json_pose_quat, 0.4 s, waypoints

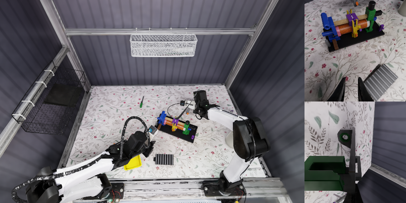R 468 -254 117, 72 -23 -65, 64 -12 76, 4. L 207 56 134, 55 -56 -61, -72 -70 -1, 21. Camera -123 62 872, 63 -1 -78, -2 -100 0
{"right": {"position": [0.468, -0.254, 0.117], "rotation": [0.347, 0.712, 0.564, 0.234], "gripper": 0.004}, "left": {"position": [0.207, 0.056, 0.134], "rotation": [0.168, 0.827, -0.350, 0.406], "gripper": 0.021}}

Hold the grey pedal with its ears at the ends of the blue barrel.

{"right": {"position": [0.484, -0.246, 0.103], "rotation": [0.353, 0.697, 0.563, 0.270], "gripper": 0.000}, "left": {"position": [0.207, 0.055, 0.134], "rotation": [0.168, 0.827, -0.349, 0.407]}}
